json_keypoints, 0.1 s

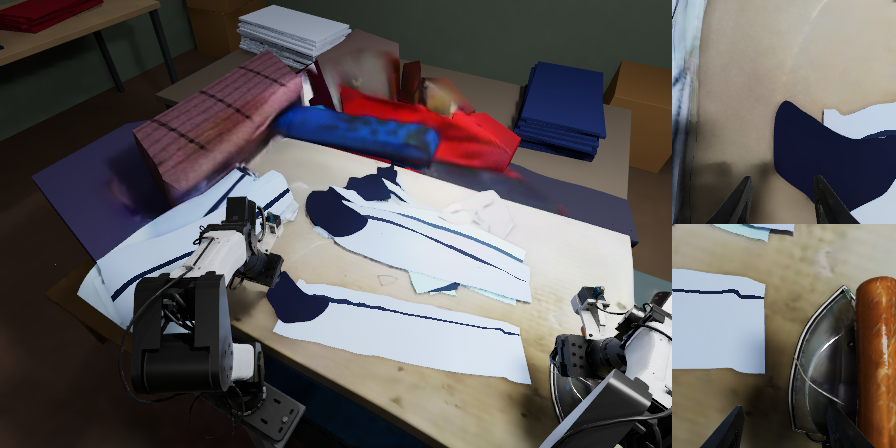R 314 -282 113, 34 17 -92, 38 -93 -3, 60. L 225 329 74, 41 7 -91, 17 -99 1, 45. Camera -157 -62 775, 61 34 -72, 49 -87 0
{"right": {"points": [273.3, -302.6, 224.5, 298.8, -244.8, 114.9, 329.1, -319.1, 112.1]}, "left": {"points": [175.3, 320.7, 183.0, 230.6, 296.4, 74.3, 219.4, 360.9, 73.9]}}

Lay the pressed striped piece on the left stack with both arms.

{"right": {"points": [284.7, -279.6, 212.0, 318.6, -226.9, 102.8, 343.7, -298.2, 102.4]}, "left": {"points": [175.2, 320.6, 183.0, 230.6, 296.8, 74.4, 219.7, 360.3, 74.0]}}
